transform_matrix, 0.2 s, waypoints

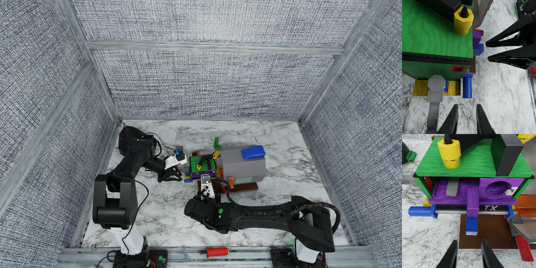R 245 56 109, 85 10 -52, 12 -99 2, 29. L 291 166 134, -9 -74 -66, -97 -9 24, 22. Camera -92 98 900, 63 -3 -78, -1 -100 3
right matrix: 0.518 0.124 0.846 0.245 0.080 -0.992 0.096 0.056 0.852 0.018 -0.524 0.109; gripper: 0.029
left matrix: 0.242 -0.966 -0.094 0.291 -0.662 -0.094 -0.744 0.166 0.709 0.242 -0.662 0.134; gripper: 0.022

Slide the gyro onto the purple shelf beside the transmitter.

right matrix: 0.497 0.106 0.861 0.242 0.069 -0.994 0.082 0.051 0.865 0.019 -0.502 0.118; gripper: 0.030
left matrix: 0.244 -0.965 -0.095 0.291 -0.662 -0.094 -0.744 0.166 0.709 0.244 -0.662 0.134; gripper: 0.021
